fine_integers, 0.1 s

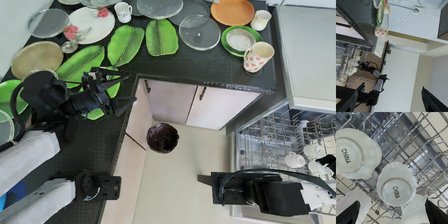R 83 -782 -265, 16 -14 -98, -78 -63 -4, 91. L 269 117 181, 42 -90 -9, 21 0 98, 92. Camera 54 -3 553, 36 2 -93, 2 -100 -1
8350,-78247,-26494,27620,-13263,3247,9076,26895,11679,18129,15857,5092,1842,9180

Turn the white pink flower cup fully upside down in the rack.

8554,-79095,-19743,27466,-13007,3413,9180,26886,11671,18155,15857,5090,1844,9148
